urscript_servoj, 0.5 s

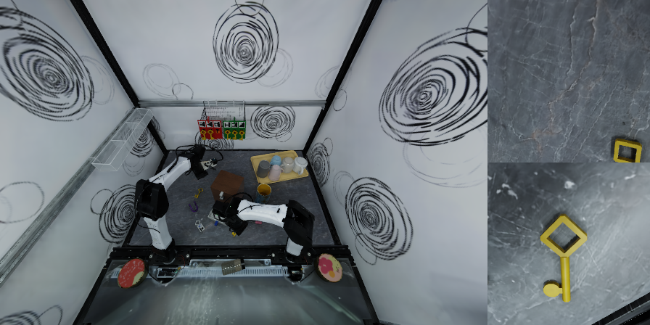R joints 67 98 69 -62 -1 107, 114 -27 83, 0 1 -100, -64 -77 0, 46. L joints -17 111 94 -55 -6 43, 429 193 133, 34 1 -94, -80 -52 -29, 46. Camera -121 -57 892, 64 -1 -77, -1 -100 1
servoj([1.1677, 1.7020, 1.2099, -1.0786, -0.0135, 1.8702]) # right
rq_move(132) # right
servoj([-0.2935, 1.9337, 1.6428, -0.9631, -0.1051, 0.7492]) # left
rq_move(131) # left

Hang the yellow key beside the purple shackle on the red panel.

servoj([-0.2454, 2.0088, 1.6608, -1.1472, -0.0274, 0.7998]) # left
